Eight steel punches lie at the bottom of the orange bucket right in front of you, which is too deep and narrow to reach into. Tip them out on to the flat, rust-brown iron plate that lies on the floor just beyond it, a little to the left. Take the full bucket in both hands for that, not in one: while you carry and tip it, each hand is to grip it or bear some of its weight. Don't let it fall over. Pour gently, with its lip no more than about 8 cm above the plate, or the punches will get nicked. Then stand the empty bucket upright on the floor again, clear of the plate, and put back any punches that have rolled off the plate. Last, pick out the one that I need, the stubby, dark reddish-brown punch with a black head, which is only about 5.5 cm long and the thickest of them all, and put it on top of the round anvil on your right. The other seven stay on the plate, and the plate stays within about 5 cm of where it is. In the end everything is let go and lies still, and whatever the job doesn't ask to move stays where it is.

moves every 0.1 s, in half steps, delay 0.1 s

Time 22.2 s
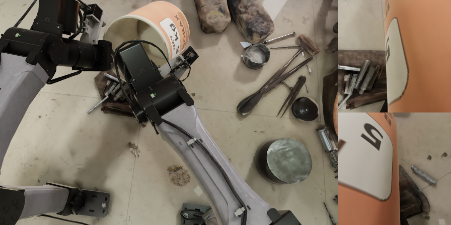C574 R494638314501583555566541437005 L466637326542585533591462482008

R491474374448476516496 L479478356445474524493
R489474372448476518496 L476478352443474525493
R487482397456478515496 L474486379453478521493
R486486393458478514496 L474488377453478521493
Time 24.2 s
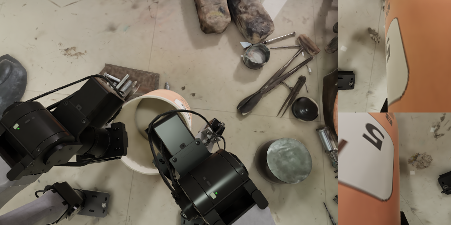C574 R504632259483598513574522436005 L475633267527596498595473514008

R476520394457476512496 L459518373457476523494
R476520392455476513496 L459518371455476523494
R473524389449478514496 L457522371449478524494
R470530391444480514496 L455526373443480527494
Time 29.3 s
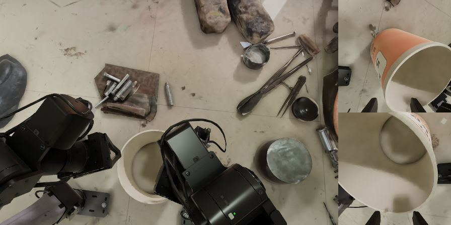C574 R500630251469595499589529466039 L468627265536593510591463521039

R465492604543454479500 L400506511520528538500
R467490602544454481500 L402504508516528540500
R467492604541454480500 L406502506512528541500
R467494604541452478500 L408500506510528539500
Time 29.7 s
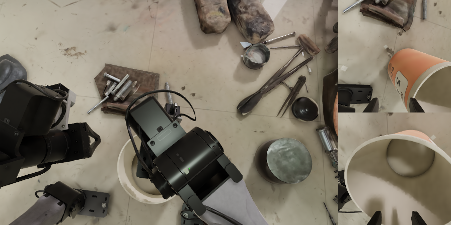C574 R493630261477597500597523491037 L456627273526594523595471510037

R467494604541452478500 L412502505504530538500
R467494602541450478500 L416504506500530538500
R467496604539452478500 L421502510499530535500
R465496606539454480500 L425502511499530533500
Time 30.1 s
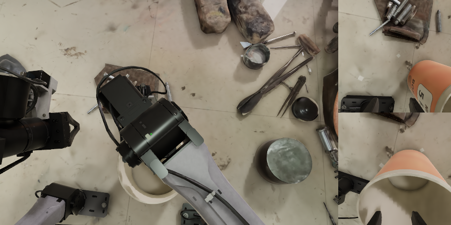C574 R487631271484599504597515518037 L444626280514594530599484502037

R466504612536462483500 L429498513499528522500
R467510618534470485500 L437496513500526516500
R475508605530480487500 L456496506499522510500
R478514608527488492500 L470498504500522500500
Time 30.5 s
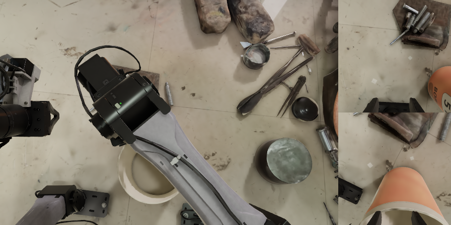C574 R480633282489599508592507537037 L431626287505594533600495497037

R480516612525494494500 L476496504501520492500
R478520623526498496500 L473494508500516488500
R479526629524500496500 L477494511502516484500
R477526629524500496500 L482494513503516481500
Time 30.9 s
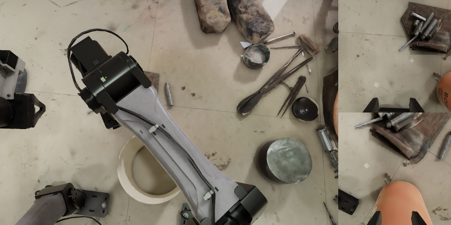C574 R475637292490599509590505543037 L423625292507593536600495495037

R480524624522502497500 L485494510503514481500
R487516603522502497500 L500494502502516484500
R493512590520502497500 L506494501502516484500
R496510583519502495500 L508494497500514484500
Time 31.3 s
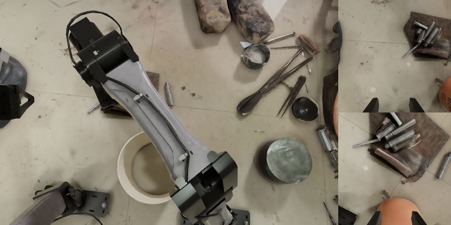C574 R470641304490599510590505543036 L417625296512591539599489494037

R496510581519504495500 L505494495500510486500
R501514575517504493500 L509496493498510486500
R505514564515504494500 L515496490498510486500
R509510561515504494500 L515496490496510486500
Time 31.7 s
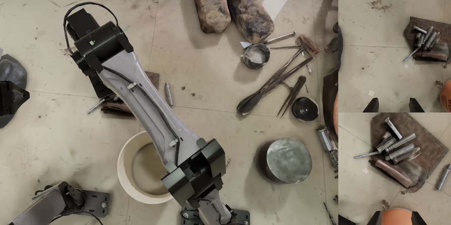C574 R467643311488599512590505544036 L414625299516590541599487492037

R514506553515504494500 L518496485496508488500
R514506551513504494500 L518496485496508488500
R514508551513504492500 L518496483496508488500
R512510553513504492500 L516498485494506489500
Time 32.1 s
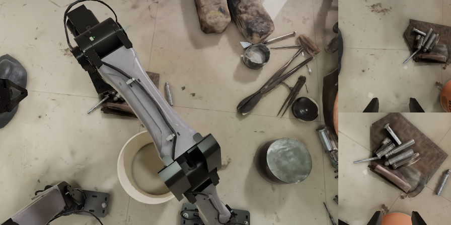C574 R466644314488598514590505544036 L413624300517589542598485491037

R514512551511506492500 L516498485494506487500
R517510544511506492500 L520498485494506489500
R518508540511506492500 L521498481494506489500
R519506536511504490500 L523498480494508489500
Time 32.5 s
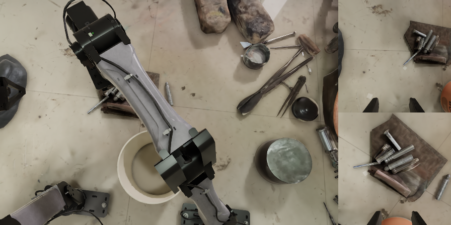C574 R465644316488598514590505544036 L412624301518589543598484491037

R519506534511504492500 L523498480494508489500
R519506534511504492500 L523498478495506491500
R519506534511504492500 L523500476493504491500
R517506530511504492500 L521502477491504491500
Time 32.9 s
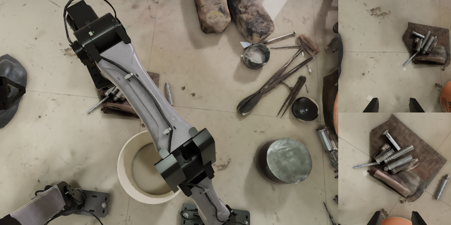C574 R466644317488598514590505544036 L412624302520588544598483489037

R512506525509504493500 L517502477491502493500
R505504518507502495500 L512502482493502495500
R500502512506500499500 L506502489
R497498508 L503502493
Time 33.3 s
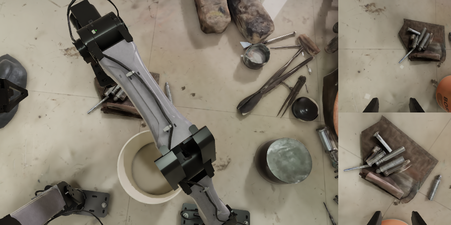C574 R468646319492598517591500543036 L414624299523588541597480488037

R497496505
hold
hold
hold
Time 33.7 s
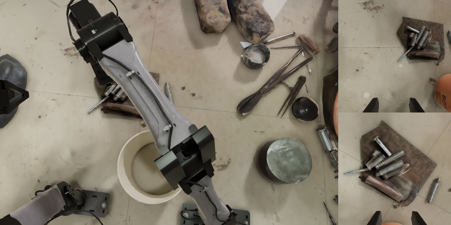C574 R468646321492598519590499543036 L414624299524589540597479488037

hold
R501498496
R499498496
R500496498
R500496498
R500496498
R500496498
R500496498
R500496498
R500496498
R500496498
R510494497500500502500 L504510501500504502495
R519492495501498506500 L508518503498506502495
R545486491504496512500 L519542505499518506489
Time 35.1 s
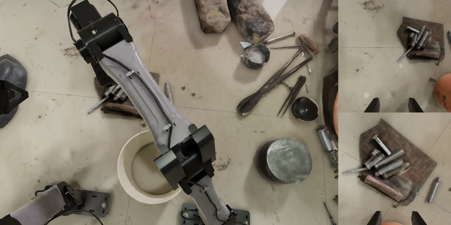C574 R469647320493598517590499543036 L414624299524589540597479488034

R560468493509494523500 L526564512498528510491
R568456494515492530500 L531580518500536514491
R563450501517490534500 L528582524503540518495
R545460503517486532500 L518570526505534519500
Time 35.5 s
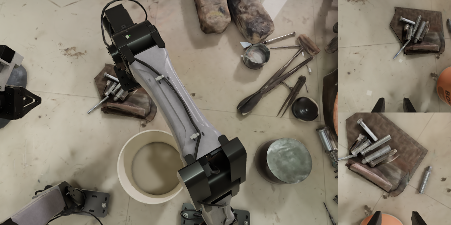C574 R482646317488598516591504542036 L420634298528590533595479476022

R541470502515484530500 L516568528507536521500
R544474498513482530500 L517572530507538521500
R542474494512484529500 L516570526505534519500
R540468496512484529500 L520578525503536520500
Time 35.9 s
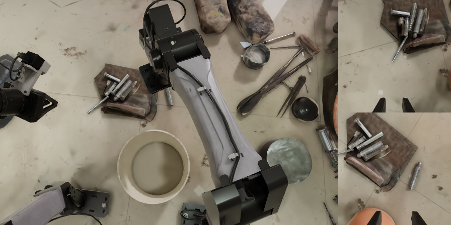C574 R494644315476595519589513544036 L425644300529591529590485459021

R536468495514482528500 L521586529501538520500
R525472494512484525500 L518582526499534518500
R515476494509486521500 L518584526501534518500
R501478496509486519500 L520586525503536520500
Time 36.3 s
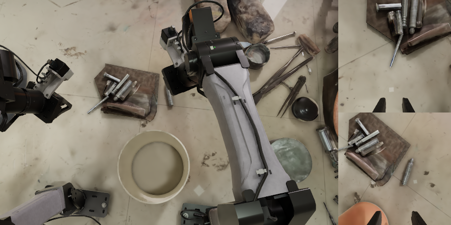C574 R504641314467592521586520547036 L429654302528593523582490444021

R495480497508488515500 L520582523501534518500
R492482497508490513500 L520580523501532518500
R488482500508492511500 L514574524502528516500
R486484500505494509500 L515570518502526516500
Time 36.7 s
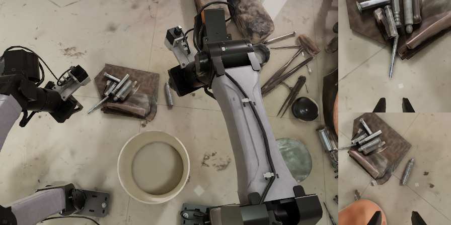C574 R506641314462590521583523551036 L433665304526595519572494431021

R488484502505496509500 L510560515500520512500
R488484502505496507500 L508552513500516512500
R488486502505496507500 L504546512499512510500
R490486501505498507500 L505546505499510508500
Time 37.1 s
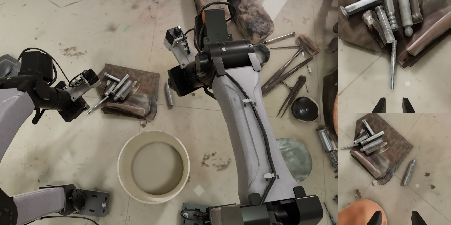C574 R505640314461589521582524552036 L435671306525595517565497424021

R492488503505498505500 L504544501497508508500
R496494501 L504542501497506508500
L504538501497506508500
L504538499497504507500
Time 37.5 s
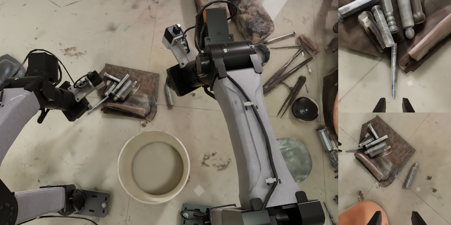C574 R504638314458588523581525553036 L436674307524596517563498422021

L504540499497504507500
L502536498497504505500
L501532496495502505500
L501526496497502505500
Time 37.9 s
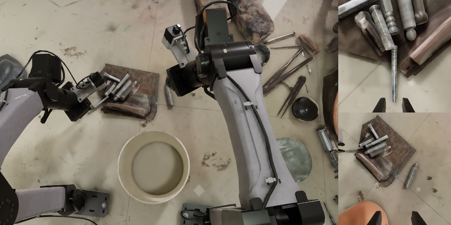C574 R504639314458588523581525553036 L437677308524596518562499422021

L501524494495502505500
L501524494495502505500
L501524492495502505500
L501522492495502505500
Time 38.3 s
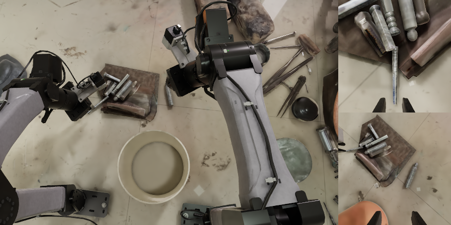C574 R504639314458588523581525553036 L437678308523596517562499422021

L499512496
L498504500
hold
hold
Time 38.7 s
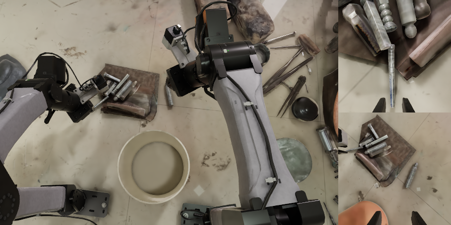C574 R504639314458588523581525553036 L437680307522596515561499421021

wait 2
L500502500
L500504502
L502508502
L503512504
L503518504
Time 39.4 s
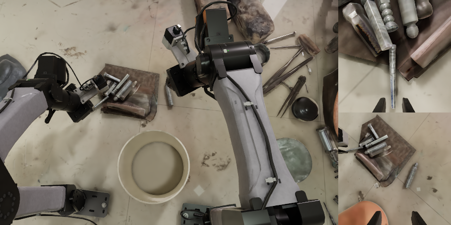C574 R504639314458588523581525553036 L437680307522596515561499421021

L503522504
L501522504
L501520506
L501514506
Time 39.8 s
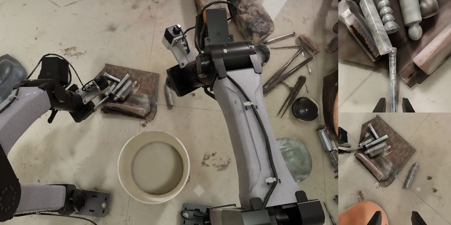C574 R504639314458588523581525553036 L437683308522597515561498421021

L501512504
L500508502
L502506500
L502504498500498500495
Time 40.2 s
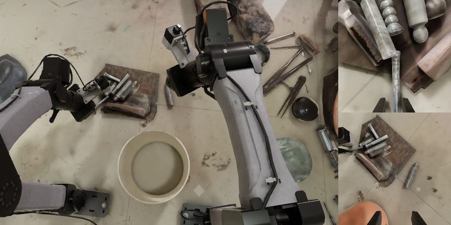C574 R504639314458588523581525553036 L437685309522596515561499421021

L501504496500498500495
L499502496500498500491
L500500498500498500492
L498498500500498500494
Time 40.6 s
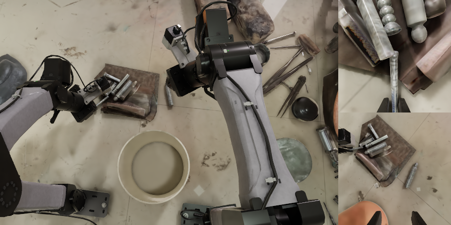C574 R504639314458588523581525553036 L437685308522596515561499420011

L500498500500498500495
L500498500500498500495
L500498500500498500495
L500498500500498500495
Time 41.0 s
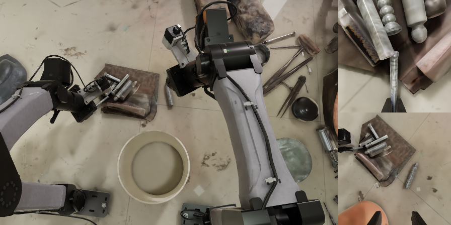C574 R504639314458588523581525553036 L437685308522596515561499421006

L500498500500498500505
L498498498
L496498499
L493496495
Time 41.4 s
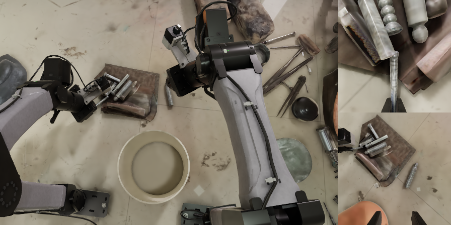C574 R504639314458588523581525553036 L437685308522596515561499421006

L489494492
L486484488
L484476486
L484458488
L486444488
L490434489
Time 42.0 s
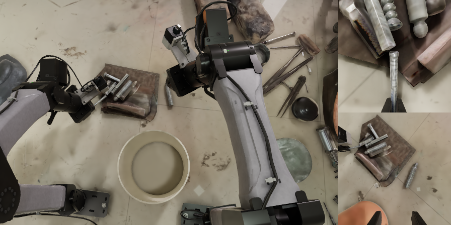C574 R504639314458588523581525553036 L436683307521596516563499422006

L492426499
L492434501
L494448499
L493464495
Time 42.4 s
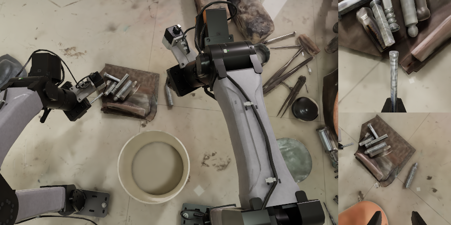C574 R504639314458588523581525553036 L436675307521596517563500422006

L493474497
L494476501
L495476505504504499500
L493476507504504499500
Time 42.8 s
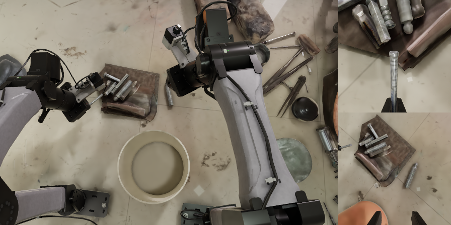C574 R504639314458588523581525553036 L436675306521597514563498422006

L493474507506504499500
L495478507506504499500
L498486502
L502494500
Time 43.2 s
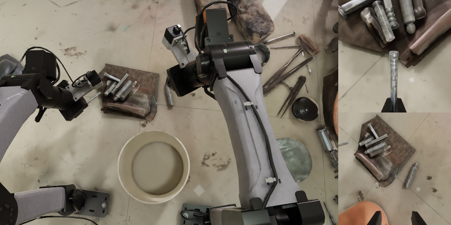C574 R504639314458588523581525553036 L435672307521596516562500421006

hold
hold
L503500504
L503500504
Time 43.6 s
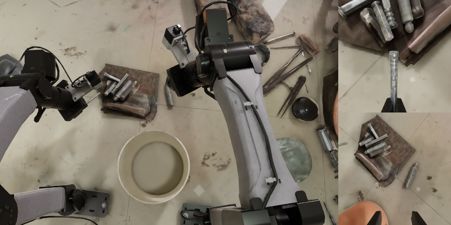C574 R504639314458588523581525553036 L435671307521596516561500421006

hold
hold
hold
hold
hold
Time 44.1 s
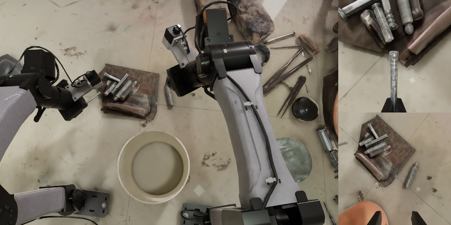C574 R504639314458588523581525553036 L435671307522596516561500421006

L511500504498496500500
L522496509496494503500
L549492519495486505500
L570492524491480507500
L559500518487476508500
L553508518485470510500
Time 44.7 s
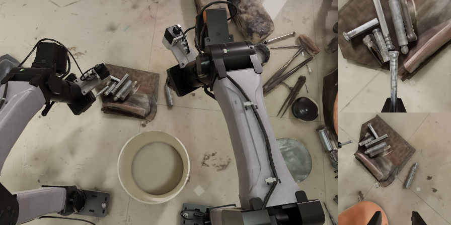C574 R504639314458588523581525553036 L444668311522596518562501421006

L553512518484464513500
L564512525484462515500
L549512517488470514500
L545520518488468514500
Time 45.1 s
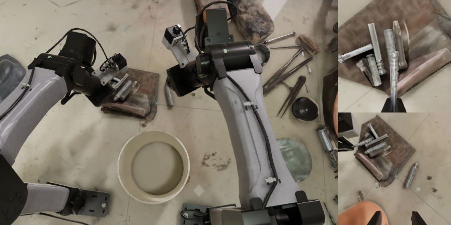C574 R504639314458588523581525553036 L456667316519597515570498428006

L545526518486466516500
L558530526486464516500
L562542521488468516500
L547548515490470516500
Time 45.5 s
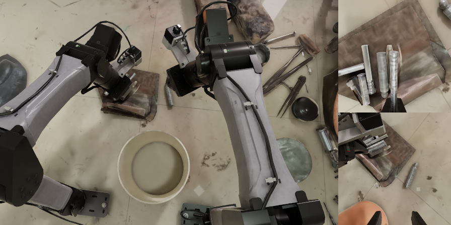C574 R504639314458588523581525553036 L466669320515598512577496437006

L530552512490472516500
L511538508494478515500
L503538506498484512500
L498538500500488512500
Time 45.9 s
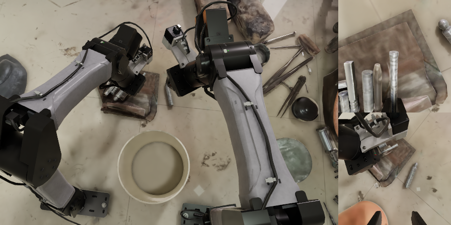C574 R504639314458588523581525553036 L472674322511599509583495445006

L498544502499490510500
L500548500499494510500
L498544500499494510500
L498544498499496510500
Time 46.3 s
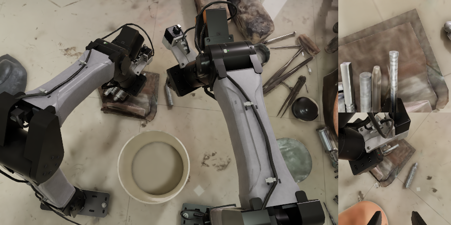C574 R504639314458588523581525553036 L473676322510599508585495447006

L495546495499496510500
L495550495499496510500
L493548493500496512500
L493544493500496512500
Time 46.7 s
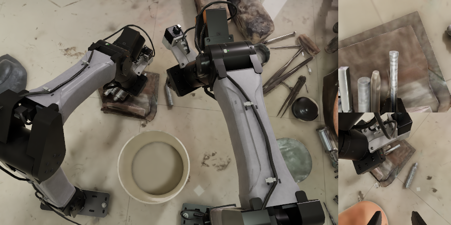C574 R504639314458588523581525553036 L473678323510599508585495448006

L493540493499498510500
L493538493499498510500
L493536491499498510500
L491536491498498510500
